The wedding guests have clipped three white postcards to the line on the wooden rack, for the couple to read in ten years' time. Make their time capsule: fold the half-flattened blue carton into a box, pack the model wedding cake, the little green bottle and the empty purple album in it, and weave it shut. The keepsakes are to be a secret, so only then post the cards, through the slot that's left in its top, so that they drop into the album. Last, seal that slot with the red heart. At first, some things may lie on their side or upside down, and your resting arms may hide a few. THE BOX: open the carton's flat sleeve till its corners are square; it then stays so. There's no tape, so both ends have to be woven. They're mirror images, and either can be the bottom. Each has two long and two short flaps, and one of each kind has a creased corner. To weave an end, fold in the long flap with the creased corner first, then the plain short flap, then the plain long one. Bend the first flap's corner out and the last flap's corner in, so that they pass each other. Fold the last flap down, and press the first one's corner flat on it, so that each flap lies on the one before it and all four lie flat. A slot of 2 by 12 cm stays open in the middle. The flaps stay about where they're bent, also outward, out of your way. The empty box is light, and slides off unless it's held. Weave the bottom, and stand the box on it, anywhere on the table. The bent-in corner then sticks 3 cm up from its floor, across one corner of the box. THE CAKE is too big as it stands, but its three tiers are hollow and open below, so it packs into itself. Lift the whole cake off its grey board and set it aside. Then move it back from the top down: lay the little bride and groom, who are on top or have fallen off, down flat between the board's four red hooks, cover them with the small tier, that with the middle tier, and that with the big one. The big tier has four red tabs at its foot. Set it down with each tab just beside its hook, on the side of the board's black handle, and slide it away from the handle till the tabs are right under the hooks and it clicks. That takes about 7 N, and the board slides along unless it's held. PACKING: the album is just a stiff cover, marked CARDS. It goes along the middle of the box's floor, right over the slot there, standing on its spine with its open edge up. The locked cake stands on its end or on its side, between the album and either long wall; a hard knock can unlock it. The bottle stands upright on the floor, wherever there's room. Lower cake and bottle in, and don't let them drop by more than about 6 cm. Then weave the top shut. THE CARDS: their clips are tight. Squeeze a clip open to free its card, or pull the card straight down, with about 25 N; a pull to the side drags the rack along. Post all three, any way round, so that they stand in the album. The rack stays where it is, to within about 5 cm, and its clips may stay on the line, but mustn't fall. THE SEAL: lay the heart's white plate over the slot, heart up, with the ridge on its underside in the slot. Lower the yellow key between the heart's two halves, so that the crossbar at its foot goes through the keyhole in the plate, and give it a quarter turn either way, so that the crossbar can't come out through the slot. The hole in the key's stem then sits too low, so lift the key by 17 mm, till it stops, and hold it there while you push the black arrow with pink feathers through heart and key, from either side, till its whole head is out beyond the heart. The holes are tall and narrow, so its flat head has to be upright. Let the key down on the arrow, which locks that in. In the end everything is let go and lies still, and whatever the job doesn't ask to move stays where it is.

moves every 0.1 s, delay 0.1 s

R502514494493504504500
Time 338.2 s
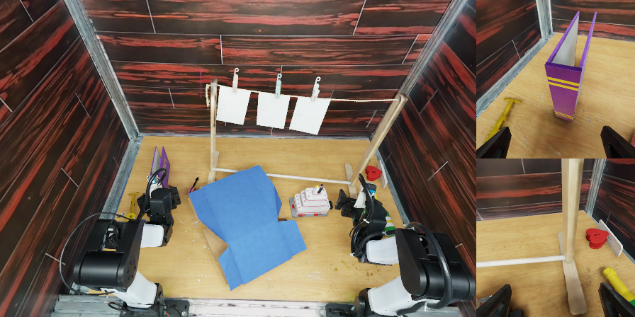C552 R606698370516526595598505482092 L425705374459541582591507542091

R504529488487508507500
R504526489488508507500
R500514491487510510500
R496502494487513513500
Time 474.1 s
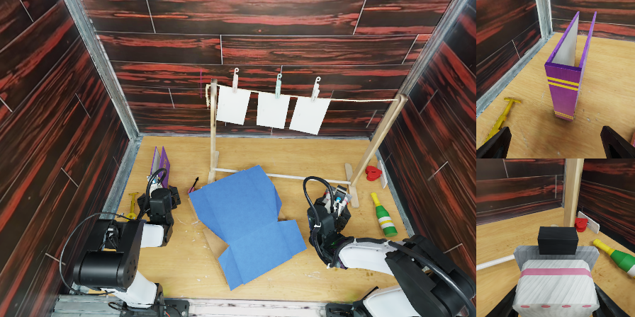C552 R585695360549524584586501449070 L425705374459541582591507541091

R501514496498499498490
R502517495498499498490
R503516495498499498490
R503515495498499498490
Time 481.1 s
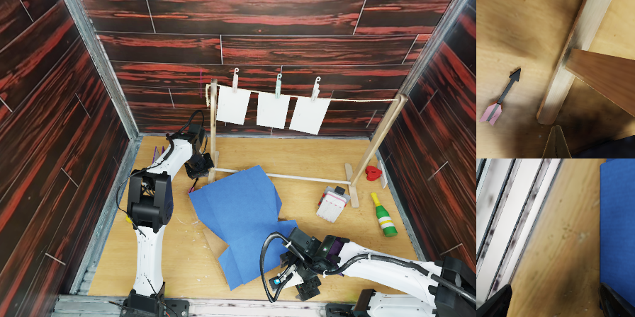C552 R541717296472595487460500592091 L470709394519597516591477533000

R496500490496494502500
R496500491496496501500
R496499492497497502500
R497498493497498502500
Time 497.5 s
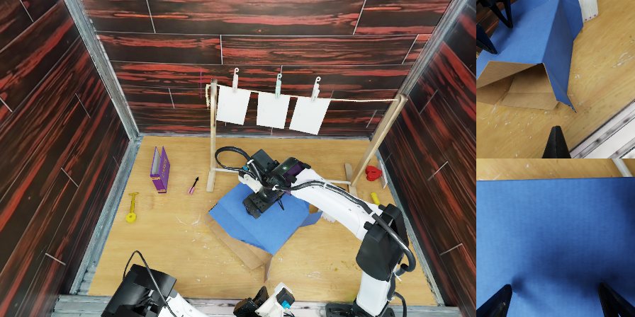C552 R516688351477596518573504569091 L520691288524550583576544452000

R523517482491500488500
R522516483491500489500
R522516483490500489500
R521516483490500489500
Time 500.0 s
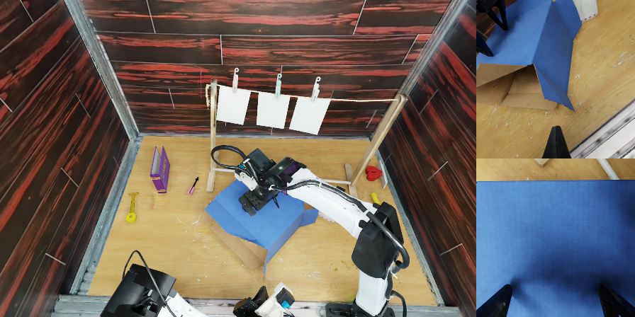C552 R513688354475594522572503569091 L519692288524550583573547450000

R516526484489500489500 L514513490501517512500
R516526484489500489500 L526509491494517507500
R516526484489500489500 L535507492489516503500
R517526484489500489500 L538504498485514499500
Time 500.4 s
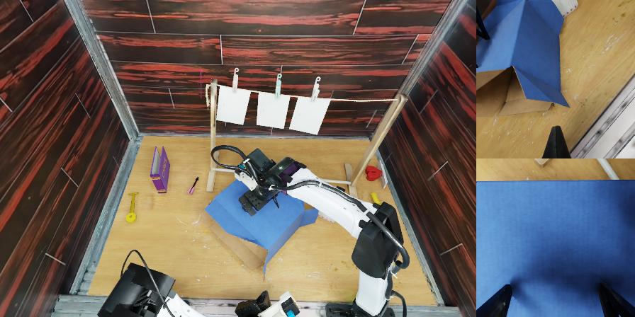C552 R513688354475594522572503569091 L523696286531556577558553438000

R516526484489500489500 L539503503485512497500
R516526484489500489500 L526501513491509494500
R516526484489500489500 L514499521498506491500
R516526484489500489500 L499496528505503490500
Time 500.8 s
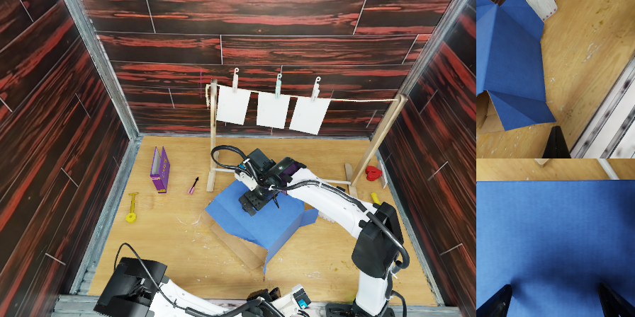C552 R513688354475594522572503569091 L529698291537563569554545429000

R516526484489500489500 L494491533510500488500
R516526484489500489500 L497487527510499487500
R516526484489500489500 L494487520508499489500
R516526484489500489500 L491487514505499491500
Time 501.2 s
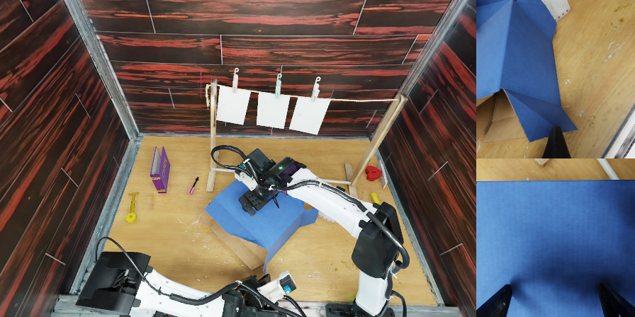C552 R513688354475594522572503569091 L523698299541556572556546431000

R517526484489500489500 L484490514504499493500
R517526484489500489500 L480492516503498494500
R517526484489500489500 L480495519503498495500
R517526484489500489500 L483496522502499496500
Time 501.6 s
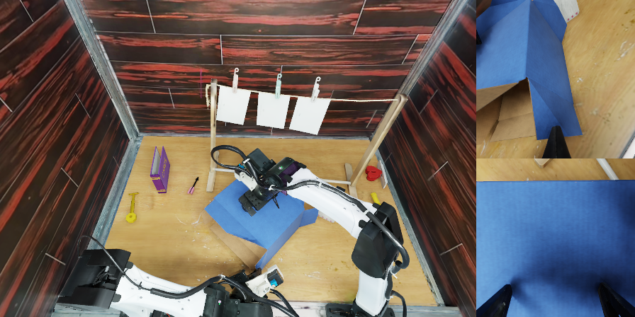C552 R513688354475594522572503569091 L515697303543553573558545433000

R517526484489500489500 L490499525502499497500
R517526483489500489500 L496502525501501497500
R517526483489500489500 L507506521500502497500
R517526484489500489500 L515508516500503496500
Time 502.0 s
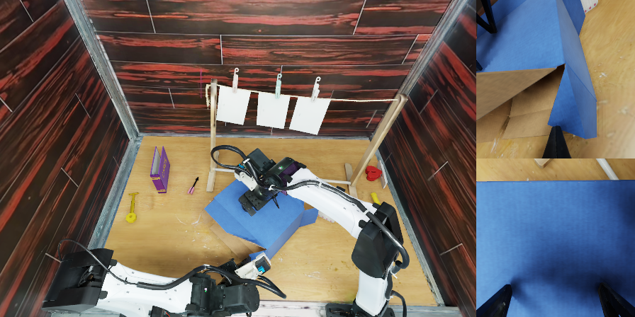C552 R513688354475594522572503569091 L509699312540553575560547435000

R517526483489500489500 L520505510500503495500
R517527483489500489500 L520504506500503495500
R517526483489500489500 L518502503500502495500
R517526483489500489500 L508494502500502495500
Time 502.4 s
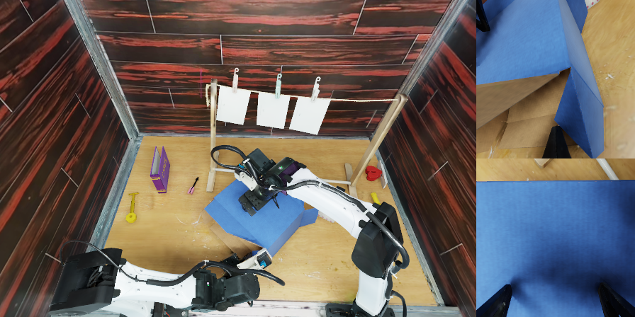C552 R513688354475594522572503569091 L512702315541553574559547434000

R517526483489500489500 L499488501500501495500
R517526483489500489500 L498488501500501495500
R517526483489500489500 L500491501500501496500
R517526483489500489500 L503498501
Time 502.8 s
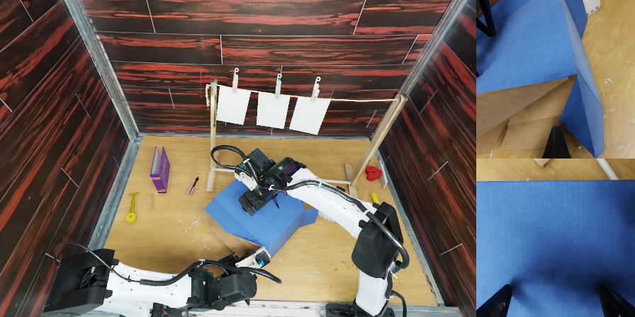C552 R513688354475594522572503569091 L511698315544551574560545434000

R517526483489500489500 L503502501
R517526484489500489500 L503501501
R517526483489500489500 L503500501
R517526483489500489500 L503500501
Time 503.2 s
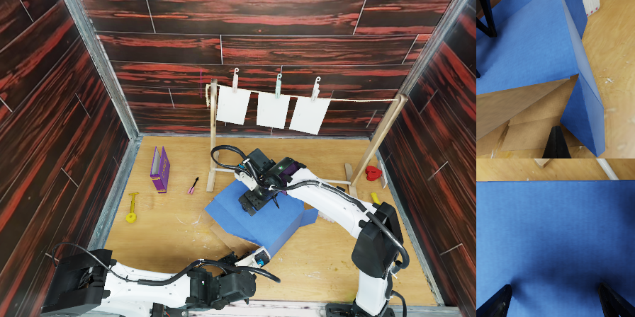C552 R513688354475594522572503569091 L511699315544551574559545434000

R517526483489500489500 L504500500
R517526483489500489500 L503500500
R517526483489500489500 L502500500
R517526484489500489500
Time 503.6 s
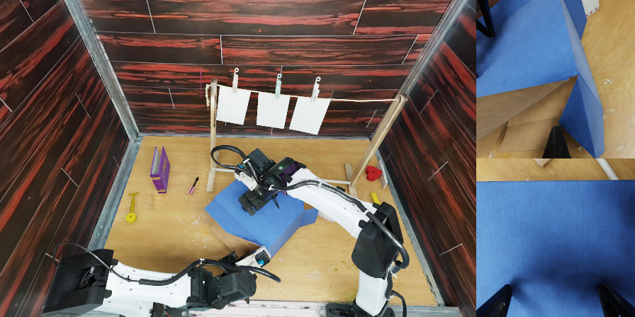C552 R513688354475594522572503569091 L512699315544551574560545433000

R517526483489500489500
R517526483489500489500
R517526483489500489500
R517526483489500489500
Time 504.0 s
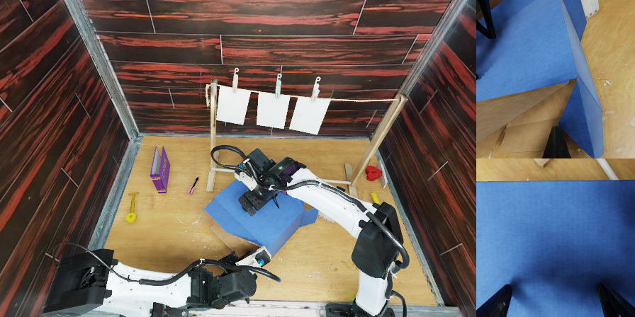C552 R513688354475594522572503569091 L512699315545551574560544433000

R517526483489500489500 L496483493500506501500
R517526483489500489500 L492466485500512501500
R517526483489500489500 L490452481500517500500
R517526483489500489500 L491448480500520501500
R517526484489500489500 L502465491500518504500
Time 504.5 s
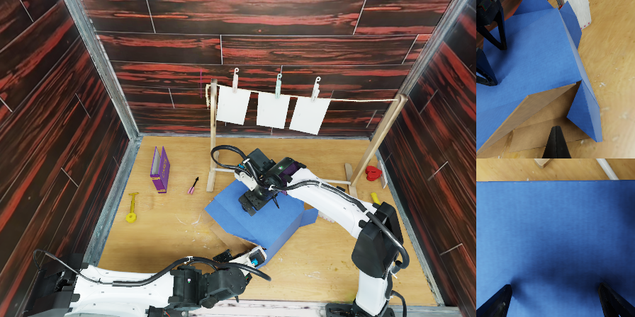C552 R513688354475594522572503569091 L509686312555548568554542427000

R517526483489500489500 L510484503499516506500
R517526483489500489500 L514495515499511507500
R517526483489500489500 L515493519499508504500
R517526483489500489500 L517486515500507500500
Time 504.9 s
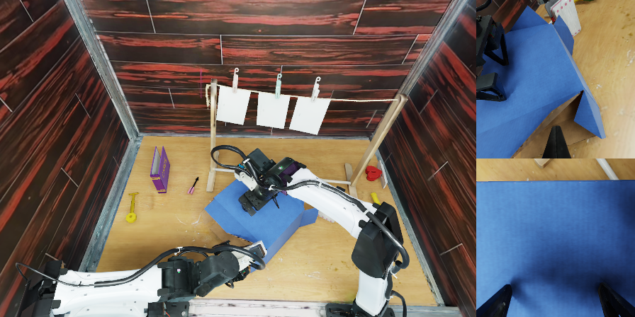C552 R513688354475594522572503569091 L510686316556555562543544422000

R517526483489500489500 L517480512501506496500
R517526483488500489500 L513479503502505495500
R517526483489500489500 L510478496503503494500
R517526483488500489500 L498479491509502494500
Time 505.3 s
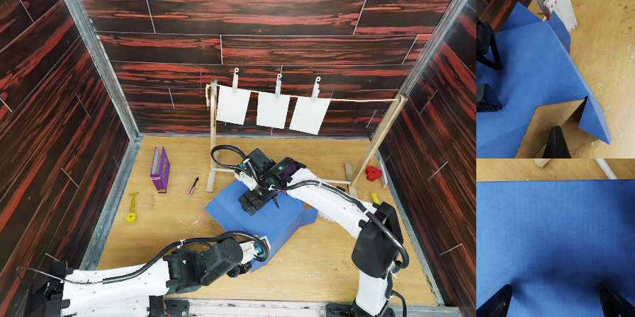C552 R513688355475594522573503569091 L512685317558556559540544419000

R517526483488500489500 L487481489515500495500
R517526483488500489500 L474484497519503498500
R517526482488500489500 L467489509521504502500
R518526482488500489500 L465488521521508506500
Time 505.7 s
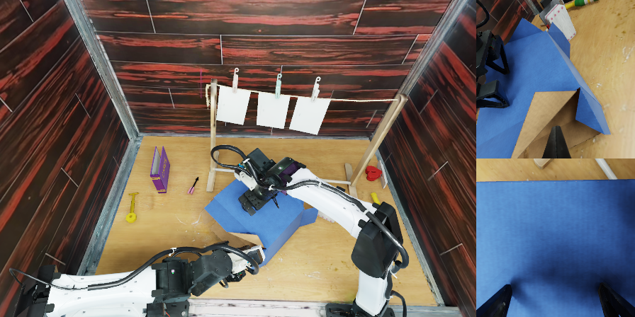C552 R513688355475594522573503569091 L506683315562546564537554425000

R518526482488500489500 L468486524521513509500
R518526482488500489500 L472486521520518511500
R518526482488500489500 L477489516519523513500
R518526482488500489500 L480493511518526515500
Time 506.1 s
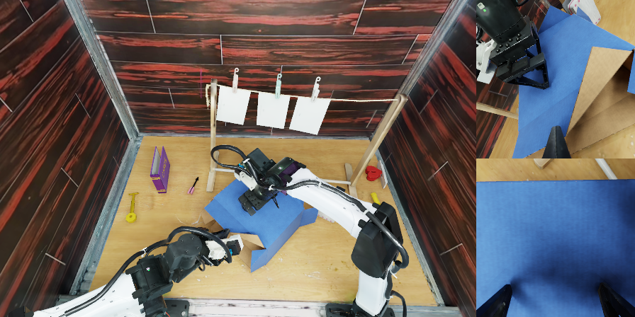C552 R513688355475594522573503569091 L491678328560537571531571437000

R518526482488500489500 L483496508517528516500
R518526482488500489500 L494499503511526514500
R518526482488500489500 L505499501506523512500
R518526482488500489500 L522501500497515509500
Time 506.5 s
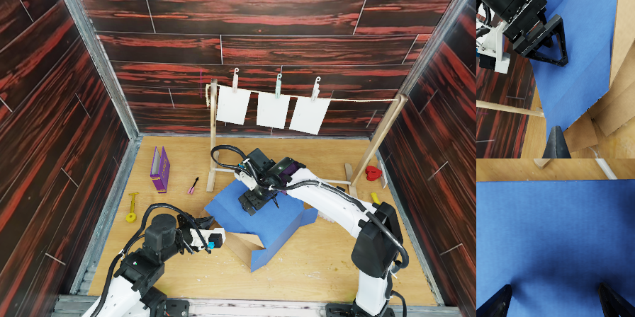C552 R513688355475594522573503569091 L483681335563541566510580441000

R518526482488500489500 L528498504493505507500
R518526482488500489500 L522503502493499504500
R518526482488500489500 L509510500495495502500
R518526482488500489500 L496517499497493499500
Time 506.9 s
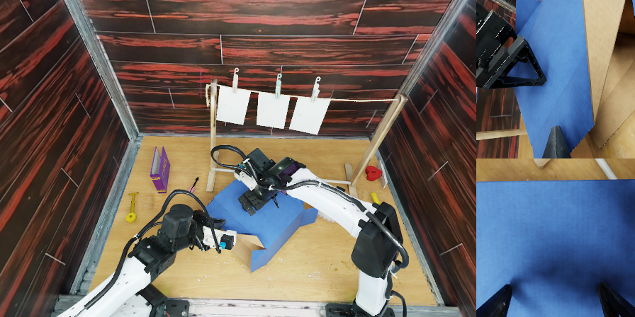C552 R513688355475594522573503569091 L491685334564551557499575434000

R518526482488500489500 L493522496499495498500
R518526482488500489500 L496527497499497498500
R518526482488500489500 L500527499
R518526482488500489500 L508522507
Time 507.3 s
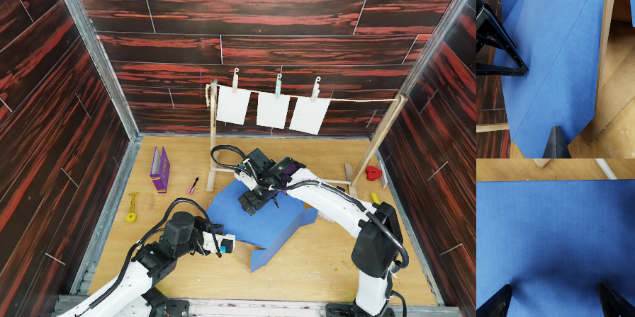C552 R513688355475594522573503569091 L489693333562552559501575434000

R518526482488500489500 L514517513
R518526482488500489500 L518510518
R518526482488500489500 L519501518502499496500
R518526482488500489500 L517493516503499495500
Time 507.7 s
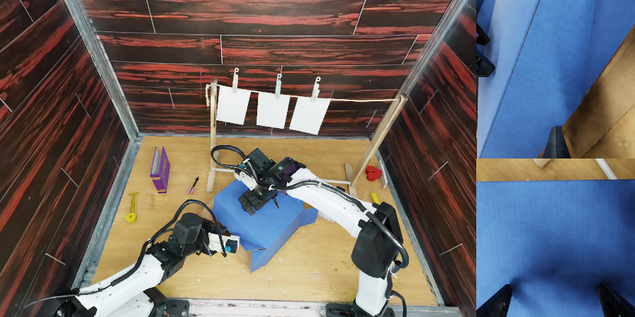C552 R513688355475594522573503569091 L492703337560556557499572431000

R518526482488500489500 L516487515504499495500
R518526482488500489500 L515484514504499495500
R518526482488500489500 L510483509504499495500
R518526482488500489500 L506482505504499495500
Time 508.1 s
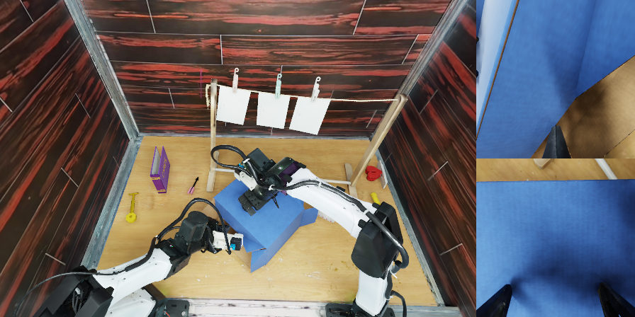C552 R513688355475594522573503569091 L494705339559556558499572431000

R518526482488500489500 L503482502504500495500
R518526482488500489500 L501482499504500495500
R518526482488500489500 L499485497503500495500
R518526482488500489500 L499491495501500496500
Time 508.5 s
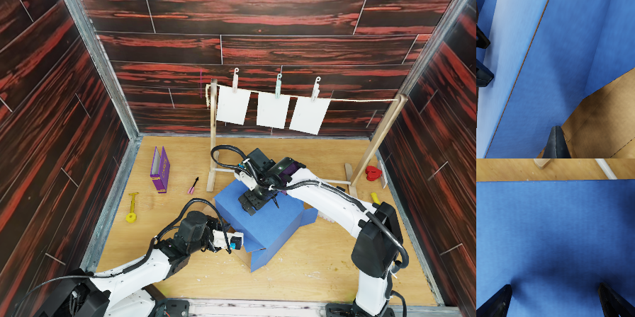C552 R513688355475594522573503569091 L494701339561552560501575434000

R518526482488500489500 L500497495
R518526482488500489500 L500498496
R518526482488500489500 L501498497
R518526482488500489500 L501497497
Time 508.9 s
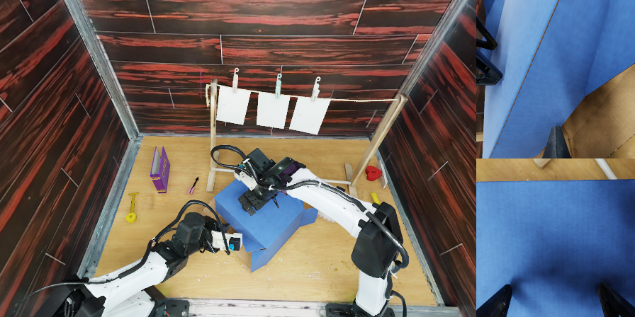C552 R513688355475594522573503569091 L493701338561551560502575434000

R518526482488500489500 L501497498
R518526482488500489500 L501497498
R518526482488500489500 L501498498
R518526482488500489500 L501499498
R518526482488500489500
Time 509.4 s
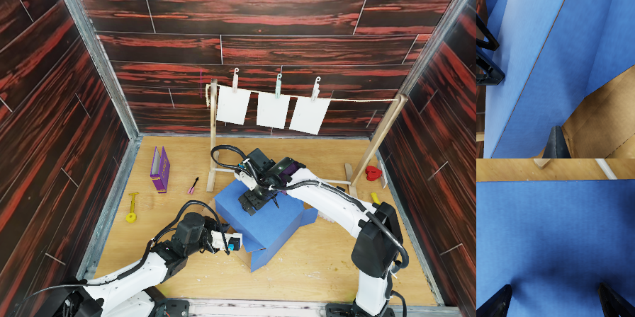C552 R513688355475594522573503569091 L494700338562551560503575434000

R518526482488500489500
R518526482488500489500
R518526482488500489500
R518526482488500489500
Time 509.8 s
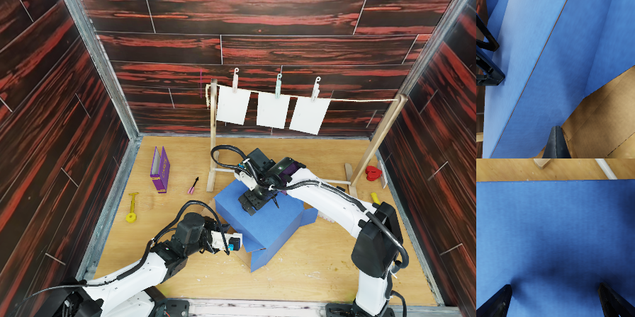C552 R513688355475594522573503569091 L494700337562551559503574433000

R518526482488500489500 L489500490500502501500
R518526482488500489500 L479500480500504501500
R518526482488500489500 L468506483500507501500
R518526482488500489500 L465514490500510502500
R518526482488500489500 L465523500498513504500
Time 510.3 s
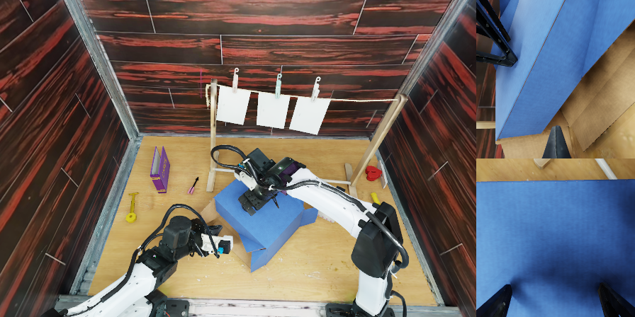C552 R513688355475594522573503569091 L483698337562547562507576436000

R518526482488500489500 L471525503498517503500
R518526482488500489500 L482518503500518501500
R518526482488500489500 L485510507503520500500
R518526482488500489500 L484501514508520499500
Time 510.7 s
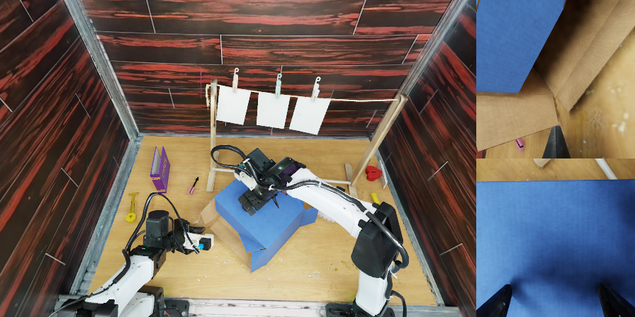C552 R513688355475594522573503569091 L471710338564556553500568427000

R518526482488500489500 L484496518509518499500
R518526482488500489500 L489500517508517499500
R518526482488500489500 L496502516506517499500
R518526482488500489500 L508501519505515499500
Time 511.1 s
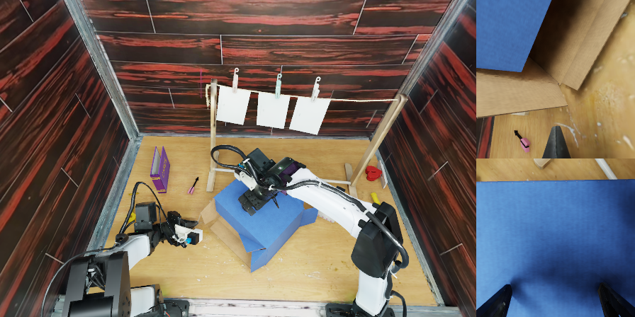C552 R513688355475594522573503569091 L465711346570553548493572431000

R518526482488500489500 L518499521504512499500
R518526482488500489500 L525497510504509499500
R518526482488500489500 L528496501503507499500
R518526482488500489500 L527496492501503499500
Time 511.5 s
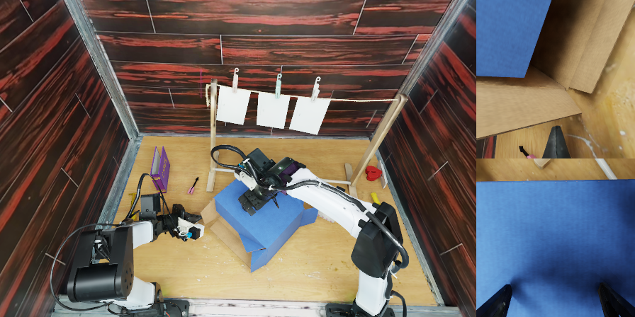C552 R513688355475594523573503569091 L470711350575550542487574434000

R518526482488500489500 L526498486
R518526482488500489500 L527497488
R518526482488500489500 L528496494
R518526482488500489500 L528497504
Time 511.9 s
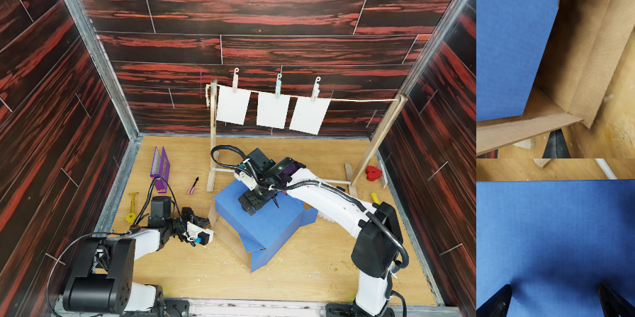C552 R513688355475594523573503569091 L480710345576550540485574435000

R518526482488500489500 L527497511
R518526482488500489500 L523499516
R518526482488500489500 L521500520
R518526482488500489500 L512499517
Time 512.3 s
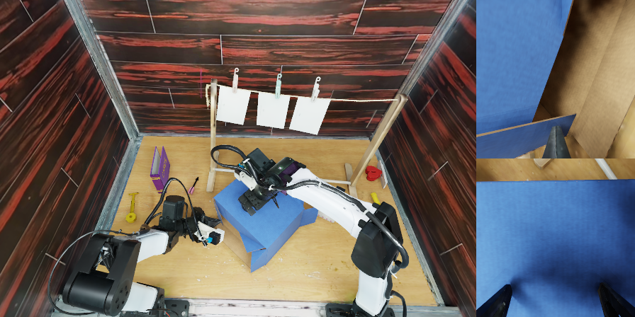C552 R513688355475594523573503569091 L487710346576551539485573433000

R518526482488500489500 L505497512
R518526482488500489500 L491496498504498503500
R518526482488500489500 L482497488505498505500
R518526482488500489500 L477501476508499510500
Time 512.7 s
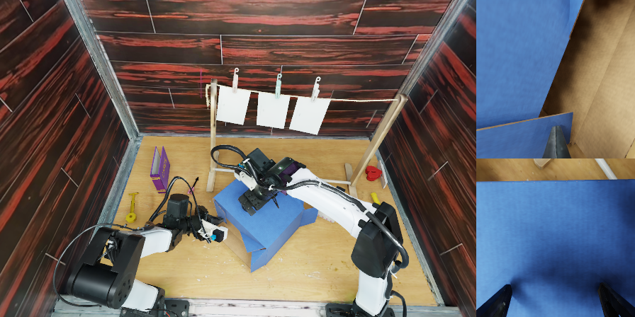C552 R513688355475594523573503569091 L486709346576551541486574434000

R518526482488500489500 L475508469508499515500
R518526482488500489500 L486522467509499520500
R518526482488500489500 L495532468509499524500
R518526482488500489500 L503540469509498526500
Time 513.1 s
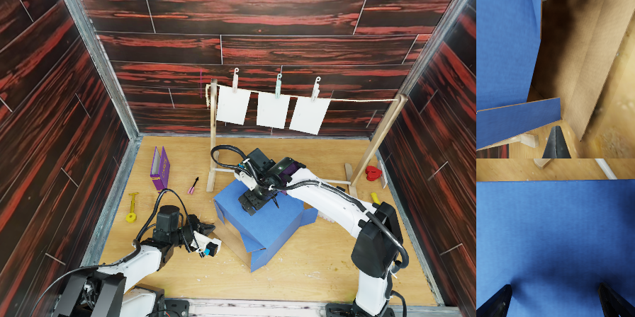C552 R513688355475594523573503569091 L481712336568556547477578442000

R518526482488500489500 L504539475512496527500
R518526482488500489500 L498523492512494520500
R518526482488500489500 L494511505512491513500
R518526482488500489500 L493504513511490509500
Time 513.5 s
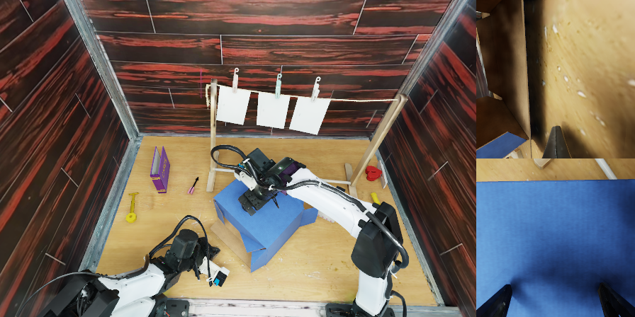C552 R513688355475594523573503569091 L483723326556566550458575448000

R518526482488500489500 L500503512508493506500
R518526482488500489500 L504501513505495504500
R518526482488500489500 L509496521504496501500
R518526482488500489500 L515493525504497500500
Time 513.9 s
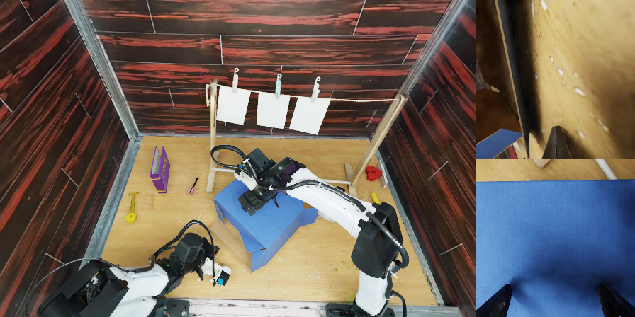C552 R513688355475594523573503569091 L484725328551567555456575450000

R518526482488500489500 L518485525503498500500
R518526482488500489500 L518477523503499499500
R518526482488500489500 L518473522503499500500
R518526482488500489500 L517475520
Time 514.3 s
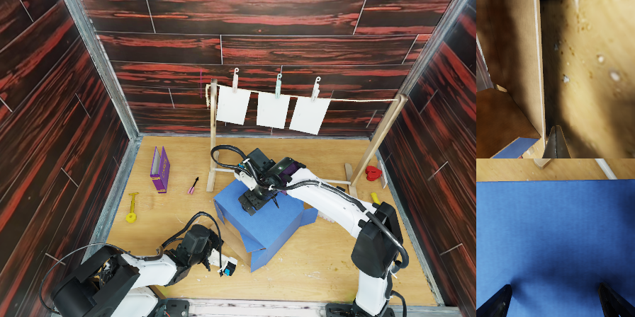C552 R513688355475594523573503569091 L489720334551566556457575450000

R518526482488500489500 L519481522
R518526482488500489500 L519487522
R518526482488500489500 L515494518
R518526482488500489500 L513495515
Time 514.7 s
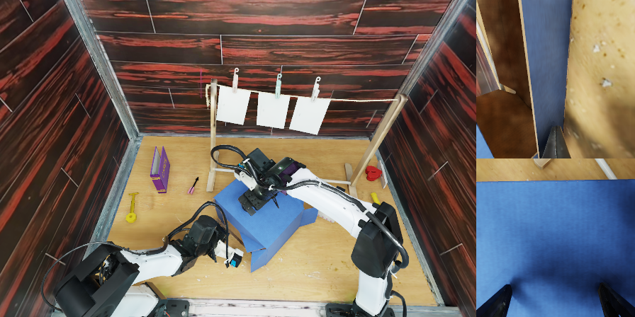C552 R513688355475594523573503569091 L493718339549568555456574449000

R518526482488500489500 L512492514504499498500
R518526482488500489500 L508490510504499498500
R518526482488500489500 L505489507505500498500
R518526482488500489500 L503488504505500498500
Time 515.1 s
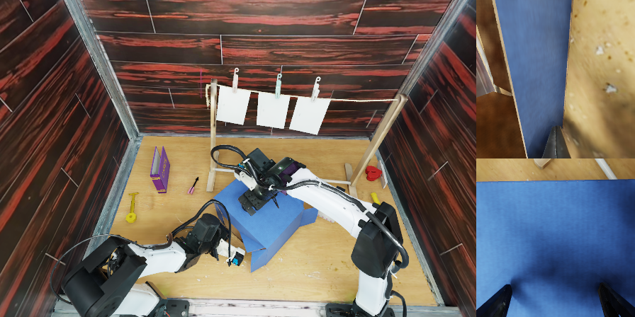C552 R513688355475594523573503569091 L493719339549569554455573448000

R518526482488500489500 L501488502505500498500
R518526482488500489500 L499489500505500498500
R518526482488500489500 L498491499504500498500
R518526482488500489500 L499494499503500499500
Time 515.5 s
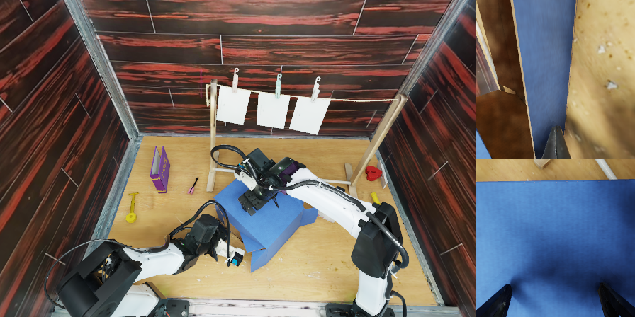C552 R513688355475594523573503569091 L493717339550566556457575450000

R518526482488500489500 L500497499
R518526482488500489500 L501498500
R518526482488500489500
R518526482488500489500 L501499501
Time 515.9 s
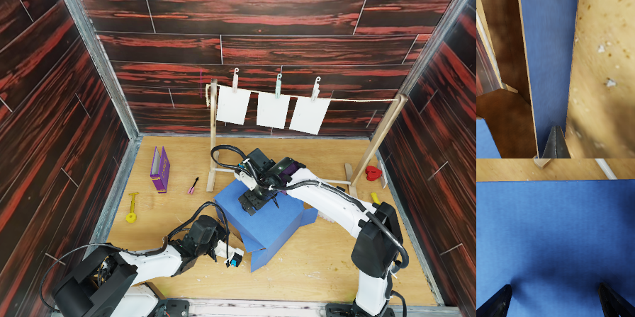C552 R513688355475594523573503569091 L493716338550566556457575450000

R518526482488500489500 L501499501
R518526482488500489500 L501499501
R518526482488500489500
R518526482488500489500
R518526482488500489500
R518526482488500489500
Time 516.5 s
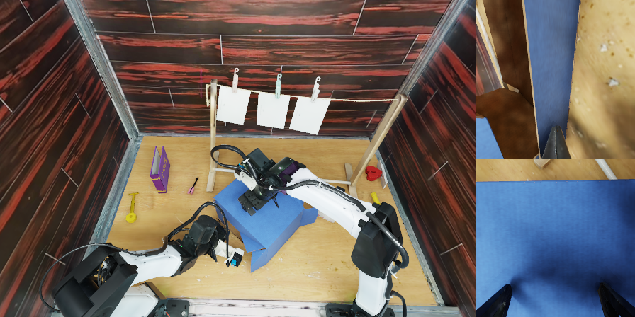C552 R513688355475594523573503569091 L492716339550565557458576451000

R518526482488500489500
R518526482488500489500 L496500486501497500500
R518526482488500489500 L492500473502495499500
R518526482488500489500 L498501462503492498500
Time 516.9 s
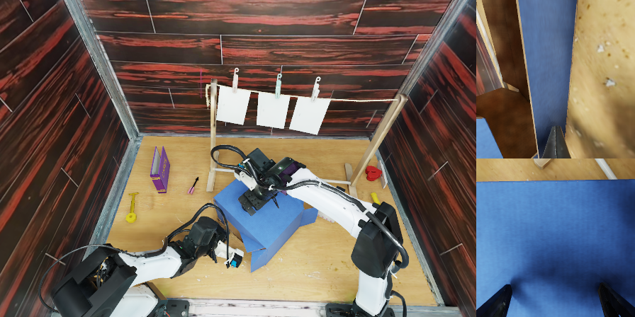C552 R513688355475594523573503569091 L492716335550564558457577453000

R518526482488500489500 L505501463502488498500
R518526482488500489500 L507504470501486499500
R518526482488500489500 L504504473501482499500
R518526482488500489500 L500504474502480499500
